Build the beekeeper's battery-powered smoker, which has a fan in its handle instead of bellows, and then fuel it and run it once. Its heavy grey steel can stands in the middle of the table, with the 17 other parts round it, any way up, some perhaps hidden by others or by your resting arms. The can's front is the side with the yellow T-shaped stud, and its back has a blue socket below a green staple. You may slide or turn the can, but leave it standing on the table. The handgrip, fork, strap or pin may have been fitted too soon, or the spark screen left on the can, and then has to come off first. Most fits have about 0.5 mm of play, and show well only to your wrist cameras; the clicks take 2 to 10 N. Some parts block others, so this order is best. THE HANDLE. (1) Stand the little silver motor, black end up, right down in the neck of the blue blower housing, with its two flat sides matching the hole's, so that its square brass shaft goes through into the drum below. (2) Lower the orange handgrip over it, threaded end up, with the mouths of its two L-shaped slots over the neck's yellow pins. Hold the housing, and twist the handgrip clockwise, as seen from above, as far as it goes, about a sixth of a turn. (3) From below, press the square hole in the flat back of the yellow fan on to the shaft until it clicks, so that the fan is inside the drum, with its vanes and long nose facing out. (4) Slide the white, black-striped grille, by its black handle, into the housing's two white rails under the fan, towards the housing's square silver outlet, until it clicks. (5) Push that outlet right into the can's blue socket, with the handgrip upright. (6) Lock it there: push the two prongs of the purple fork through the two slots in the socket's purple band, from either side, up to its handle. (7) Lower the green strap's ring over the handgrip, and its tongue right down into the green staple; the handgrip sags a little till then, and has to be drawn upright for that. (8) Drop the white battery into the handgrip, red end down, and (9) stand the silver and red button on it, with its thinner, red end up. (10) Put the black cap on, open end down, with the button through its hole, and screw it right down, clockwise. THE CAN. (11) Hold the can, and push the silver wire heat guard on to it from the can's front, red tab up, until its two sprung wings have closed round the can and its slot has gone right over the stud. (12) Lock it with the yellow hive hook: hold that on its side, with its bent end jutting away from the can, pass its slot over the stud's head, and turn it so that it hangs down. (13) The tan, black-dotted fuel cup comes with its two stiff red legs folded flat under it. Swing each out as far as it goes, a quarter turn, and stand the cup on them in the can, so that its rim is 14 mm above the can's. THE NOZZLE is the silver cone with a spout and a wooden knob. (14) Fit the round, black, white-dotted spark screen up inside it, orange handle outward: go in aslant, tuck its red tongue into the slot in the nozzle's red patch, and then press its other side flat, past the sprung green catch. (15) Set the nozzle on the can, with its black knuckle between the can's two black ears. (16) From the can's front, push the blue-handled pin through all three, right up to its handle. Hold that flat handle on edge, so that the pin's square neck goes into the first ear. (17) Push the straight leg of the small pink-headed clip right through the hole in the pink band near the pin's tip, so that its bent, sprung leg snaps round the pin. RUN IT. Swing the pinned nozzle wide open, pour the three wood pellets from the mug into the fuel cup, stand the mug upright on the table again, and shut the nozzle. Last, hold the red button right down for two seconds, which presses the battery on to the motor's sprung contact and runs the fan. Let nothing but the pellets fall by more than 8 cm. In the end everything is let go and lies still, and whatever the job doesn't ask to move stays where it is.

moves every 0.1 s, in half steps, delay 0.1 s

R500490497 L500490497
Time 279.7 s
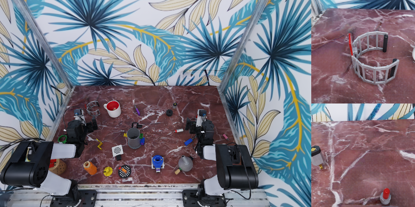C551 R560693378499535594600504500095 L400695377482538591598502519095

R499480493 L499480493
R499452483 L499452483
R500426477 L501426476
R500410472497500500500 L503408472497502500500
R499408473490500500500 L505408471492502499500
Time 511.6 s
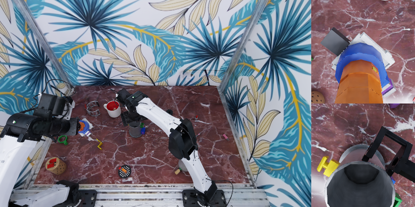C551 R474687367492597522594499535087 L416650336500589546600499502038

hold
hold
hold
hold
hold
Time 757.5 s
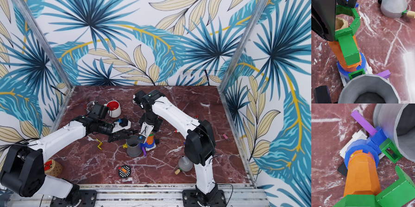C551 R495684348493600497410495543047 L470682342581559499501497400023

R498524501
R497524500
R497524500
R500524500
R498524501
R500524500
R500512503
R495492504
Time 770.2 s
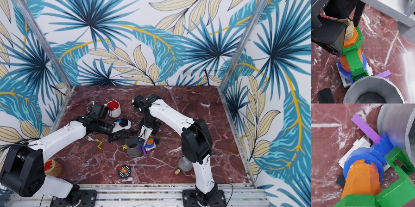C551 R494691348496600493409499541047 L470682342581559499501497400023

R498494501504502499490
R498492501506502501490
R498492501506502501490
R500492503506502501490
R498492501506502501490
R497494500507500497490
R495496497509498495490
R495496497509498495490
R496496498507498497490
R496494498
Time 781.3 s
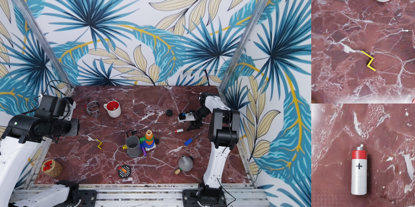C551 R547708372452587493481498598061 L416651336502588548600498501023

R499506493
R499506496
R499504496
hold
hold
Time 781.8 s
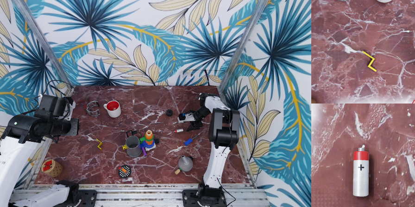C551 R547709371451587492481498598061 L416651336501588548600498502023

hold
hold
hold
hold
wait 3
R499508498503500497472
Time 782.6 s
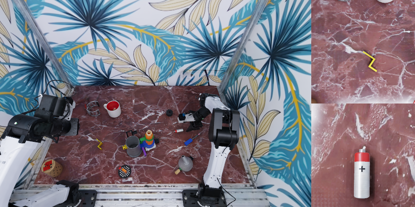C551 R547709371451587492481498598061 L416651337501588548600498502023

R495516497506500495472
R490520498506500495485
R489514506509500495500
R489506514510500497500
R489504514510498497500
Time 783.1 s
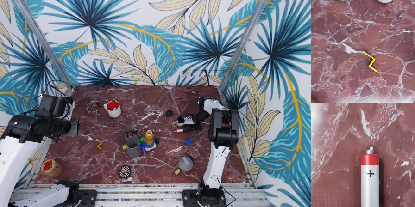C551 R546714369451587492483500599035 L416651337501588548600498502023

R490502510507498497500
R491504508507498497500
R489506506505498496500
R488508504
R492502506
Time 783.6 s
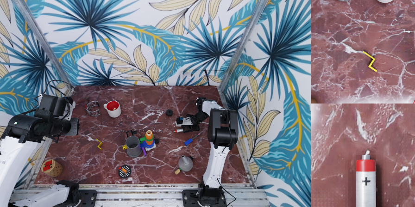C551 R544716369451587494483498598035 L416651337501588548600498502023

R495502504
R498500504
hold
hold
hold
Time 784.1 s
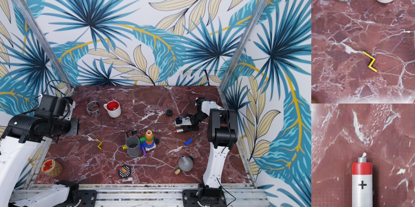C551 R544717370451587495483497598035 L416650337501588548600498502023

R496504501
R493510501
R494508499
R497506500
R501504502
hold
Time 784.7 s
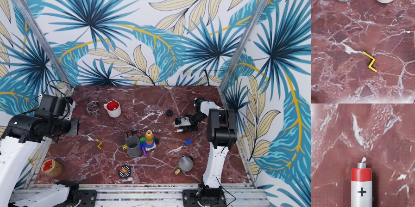C551 R542718370451587495482496598035 L416650337501588548600498502023

hold
hold
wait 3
R502502499500500497473
R500502500500500500473
R500502500500500500486
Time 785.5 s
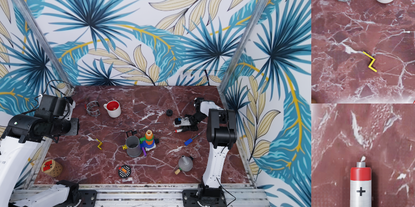C551 R543718370452588495482496598021 L416650337501588548600498502023

R500500500500500500491
R500500500500500500491
R500500500500500500491
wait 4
R500492500
R500484500
R499462498497502500490
R496442498496506501490
R485420497487518500490
R476406499480528501490
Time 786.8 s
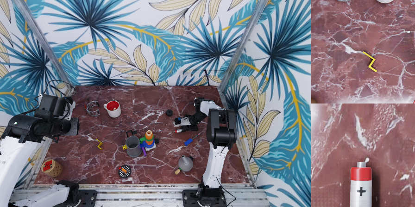C551 R543717369452588493483499599017 L416650337501588548600498502023

R462398495468544502490
R453396489458558503490
R446400482450570505490
R441402478444576507490
R438400481442580508490
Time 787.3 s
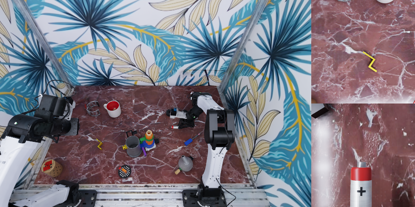C551 R536705368452586485512523597017 L416650337501588548600498502023

R438396483442580508490
R436394485442582508490
R436392485444582510490
R435392486444582510490
R436392488444582510490
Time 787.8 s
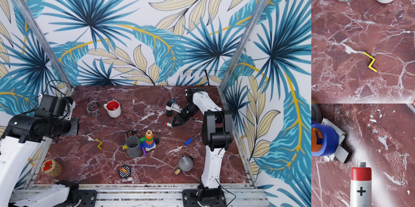C551 R525695365444580478552554566017 L416650337501588548600498502023

R436396488442580508490
R437400486441576507490
R442406483438572503490
R445410480436568500490
R448414477432564499490
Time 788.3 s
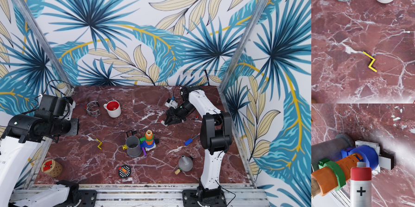C551 R515685361436573475573567511017 L416650337501588548600498502023

R450416473431562497490
R450420471428560497490
R451426468425560496490
R452426469428560497490
R453426471428558497490
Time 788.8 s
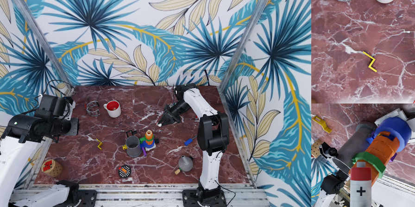C551 R506678356432565467572553455017 L416650337501588548600498502023

R457426473435554499490
R460426473439550498490
R464428475448544499490
R468436477452540501490
R472444479458536503490
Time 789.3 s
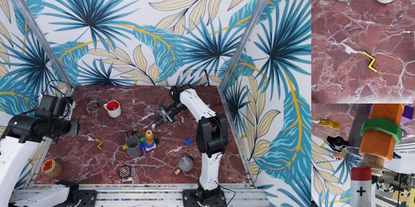C551 R499672351426556463556521420017 L416650337501588548600498502023

R476448483465532505490
R477450488474526506490
R480450491479522506490
R482460494488516507490
R487468493492514509490
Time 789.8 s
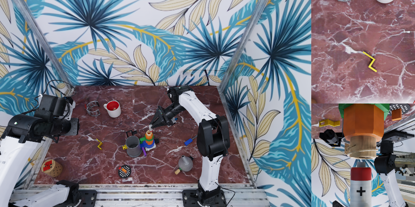C551 R495670348422551464542499409017 L416650337501588548600498502023

R491476495499508508490
R493478498503506510490
R493474501507504512490
R494476499509502511490
R496472498510500510490
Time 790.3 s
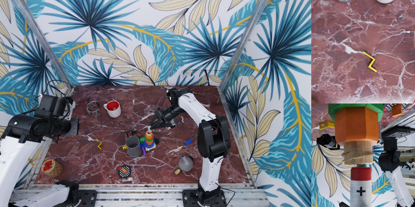C551 R494671348421549464537493408017 L416650337501588548600498502023

R496468498510500510490
R496468498509500508490
R496468498509500508490
R496468498510500510490
R496468498510500510490
R496468498509500508490
R496468498509500508490
R497468497509500508490
R497468497509500508490
R497468497509500508490
R499468498509500508490
R497468497509500508490
R496470498509500508490
R497474500509500508490
R497474500506500508490
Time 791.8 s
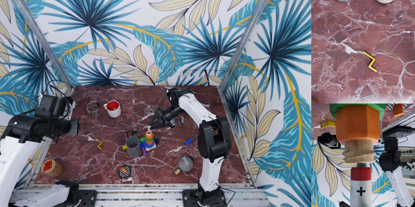C551 R494671348420549465537495407017 L416650337501588548600498502023

R499476498506500508490
R497476497506500508490
R497476497506500508490
R497476497506500508490
R497474497506500508490
R497474497506500508490
R499478498505500506490
R497482500504500505490
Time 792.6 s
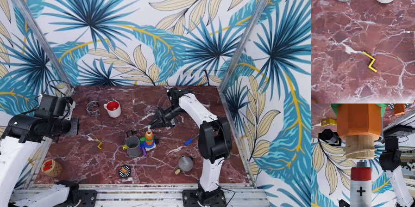C551 R494670348420549466537496407017 L416650337501588548600498502023

R497486500
R497484500504500505490
R497484500
R497486500
R497486500
R497484500
R497484500
R497484500
R497484500
R497484500
R497486500
R497488500
R498492501
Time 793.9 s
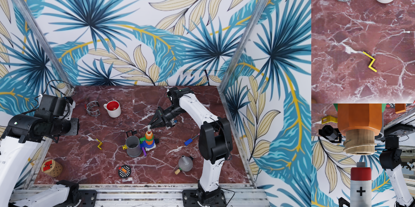C551 R494669347419548466537497407017 L416650337501588548600498502023

R498496501
R500496503
R500496503
R497502500
R493506498503500500490
R493510498
R495508497
R498506501
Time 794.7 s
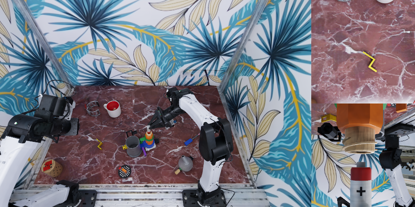C551 R493669347419548466538499407017 L416650337501588548600498502023

R500504503
hold
hold
hold
hold
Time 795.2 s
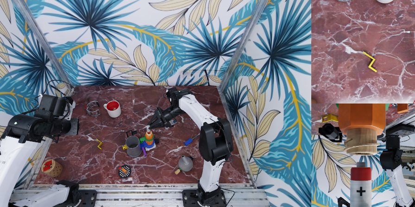C551 R493669347419548467537499407017 L416650337501588548600498502023

R502508499
R502510499
R500508500
hold
hold
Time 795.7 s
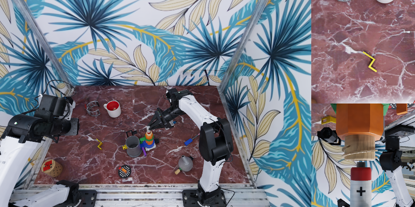C551 R493670347419548467537499407017 L416650337501588548600498502023

hold
hold
R500502500
R500504500
R500504500
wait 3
R502504499
R502508499
R502506499
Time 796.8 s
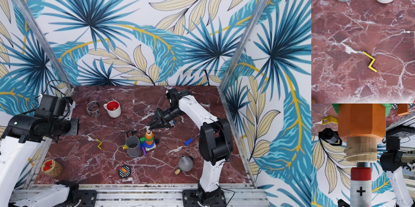C551 R493671347419548467537499407017 L416650337501588548600498502023

hold
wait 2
R500504500
R500508500
R500506500
R501504502
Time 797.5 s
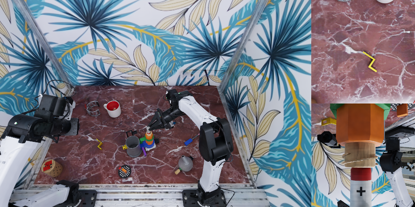C551 R493672347419548467537499407017 L416650337501588548600498502023

R501504502
R501504502
R501504502
R501504502
R501504502
R500504500
R501504502
R500504500
R500504500
R500504500
R501504502
R500506500
R501508502
R501508502
R501506502
R501508502
R501508502
R501506502
R501508502
R500508500
R500506500
R501508502
R501506502
R501508502
R501508502
R501508502
R500508500
R501508502
R501510502
R500510500
R501510502
R501508502
R502508499
R503510500
R503508500
R503508500
R503508500
R503508500
R503510500
R503508500
R502508499
R503500500
R503490500
R503480500
R503472500
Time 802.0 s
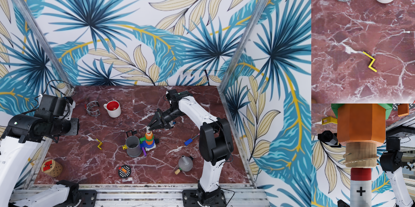C551 R493672347418548467537499407017 L416650337501588548600498502023

R501472502
R500478503
R500484503
R500486503
R500486503
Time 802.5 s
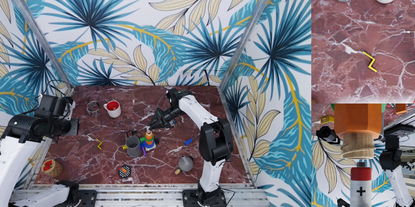C551 R493670346419548466537498407017 L416650337501588548600498502023

R500486503
R498486504
R498486504
R498486504
R498486504
R498486504
R498486504
R498486504
R500488503
R500494500
hold
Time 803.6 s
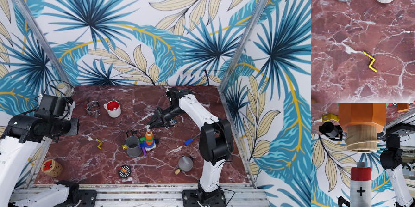C551 R493668347419548467537499407017 L416650337501588548600498502023

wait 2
L513504503495504494500
L526508507490506490500
L560520513478512476500
L588526516470516466500
L622536520458522452500
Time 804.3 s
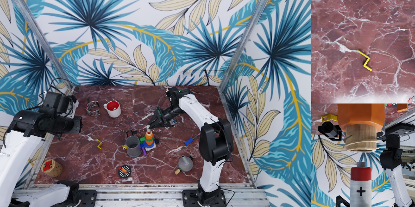C551 R493668347419548467537499407017 L418652338503590544600496501023

L642540519452526441500
L652542519448526436500
L658538517447528435500
L653528518452526434500
L648520517454524434500
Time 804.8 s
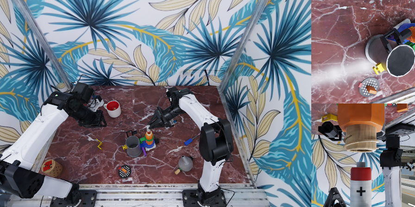C551 R493668347419548467537499407017 L444664346538592509592462493023

L634514513458522439500
L624508510462520443500
L612504507464520449500
L599500505467518452500
L585498503470516457500
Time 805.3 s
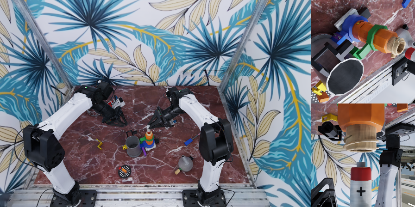C551 R493668347419548467537499407017 L466671351563575481576435496023

L576496498473514460500
L564494497476512468500
L556492496479512471500
L542490494484510477500
L530490489485508481500
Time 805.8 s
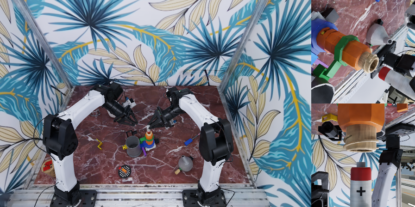C551 R493668347419548467537499407017 L478674354573561468564423500023

L519488485489506486500
L513488484488504489500
L511490486490504490500
L510492487491504492500
L509492485489502493500
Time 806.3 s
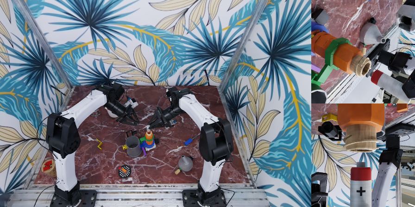C551 R493668347419548467537499407017 L480673354575557466561420500023

L509492485489502493500
L510492487489502493500
L509494485489502493500
L507494487491502495500
L507494487491502495500
L507494487491502495500
L507494487491502495500
L507494487491502495500
L508494488491502495500
L505496491492502496500
L503500495
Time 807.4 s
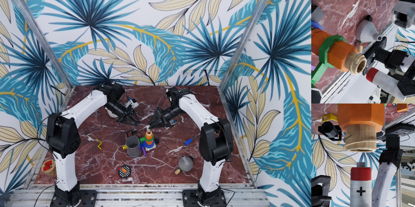C551 R493668347419548467537499407017 L481672353576554464559419502023

hold
hold
hold
R500504503499500498490
R501508504496500498490
R501508504
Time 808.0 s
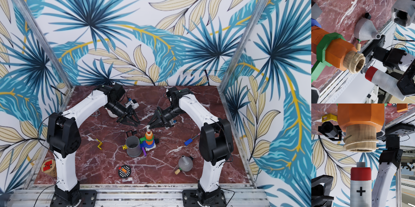C551 R493668347419548467537499407017 L481672352576553463558419503023

R501510504
R501512504
R501512504
R499512506
R499512506
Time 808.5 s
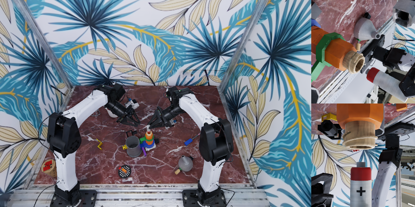C551 R493668347419548467537498407017 L481672352576553463558419503023

R499512506
R501514504
R501514504
R501514504
R501514504
R501514504
R501512504
R500510503
R500506503
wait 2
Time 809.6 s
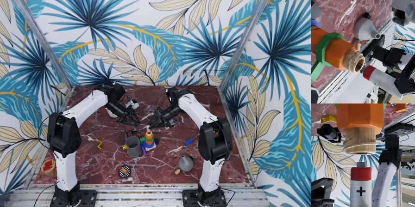C551 R493669347419548466538497407017 L481672352576553463558419503023

R501506502
R501512502
R501512502
R500512500
R500510500
R500510500
R500510500
R500510500
R500510500
R500510500
R501510502
R502510499
R502510499
R502510499
R502508499
R502510499
R502512499
R500512497
R500512497
R500512497
R502510499
R502508499
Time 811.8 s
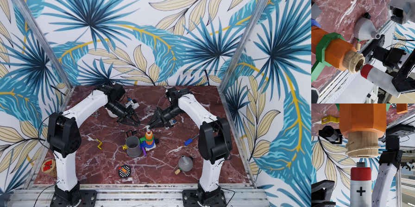C551 R493670347419548466538498407017 L481672352576553463558419503023

R502508499
R500508497
R500508497
R500508497
R502508499
R502508499
R502508499
R500508497
R500508497
R500506497
R502504499
R502504499
R502504499
R502504499
R502504499
R500504497
R500504497
R502504499
R500504500
hold
R500506500
R500508500
R500508500
R502506499
R502504499
